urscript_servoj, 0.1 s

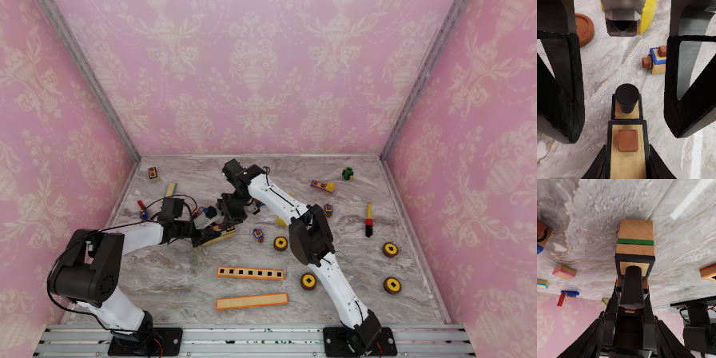R joints 41 142 135 -68 -35 110, 343 113 100, -21 57 -80, -91 -41 -5, 49. L joints -9 96 44 -4 43 45, 333 137 52, 29 -74 -61, -93 -37 1, 31. Camera -114 -57 872, 64 1 -77, 0 -100 -1
servoj([0.7095, 2.4734, 2.3510, -1.1825, -0.6043, 1.9245]) # right
rq_move(120) # right
servoj([-0.1559, 1.6831, 0.7646, -0.0639, 0.7556, 0.7941]) # left
rq_move(170) # left

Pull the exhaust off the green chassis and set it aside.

servoj([0.6983, 2.5096, 2.3379, -1.1919, -0.5448, 1.9201]) # right
rq_move(116) # right
servoj([-0.1542, 1.6962, 0.7561, -0.0297, 0.7574, 0.7872]) # left
rq_move(206) # left
